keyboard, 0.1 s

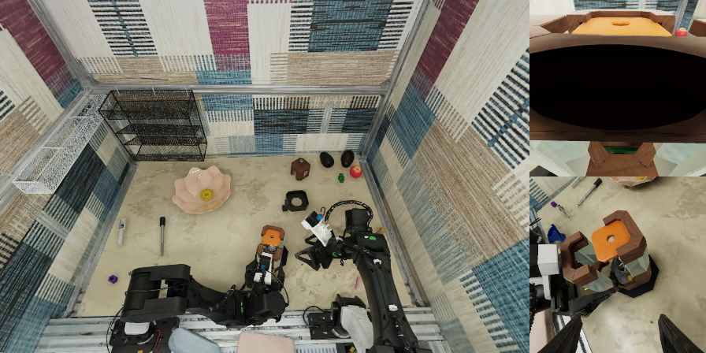R 113 726 316, -75 61 26, 54 33 77, 70. L 4 821 309, 23 26 94, 97 0 -24, 76. Camera 893, -1 77 64, 100 1 0

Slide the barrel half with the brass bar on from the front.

L> d1 w2 x11
